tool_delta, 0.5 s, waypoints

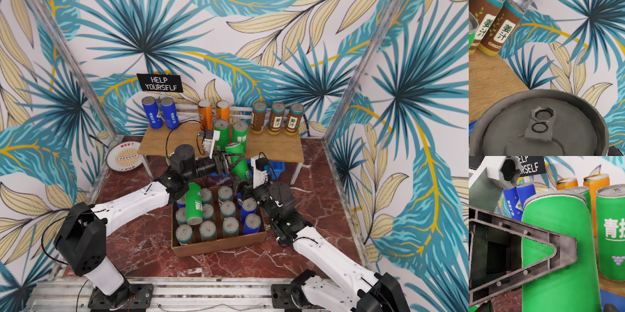R 34 597 421, -56 3 83, 82 19 54, 74. L 19 579 467, 90 3 43, 35 -64 -68, 56. Camera 896, 1 78 63, 100 -2 0

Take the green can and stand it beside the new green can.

R485502492499494501501 L503510498496500501487
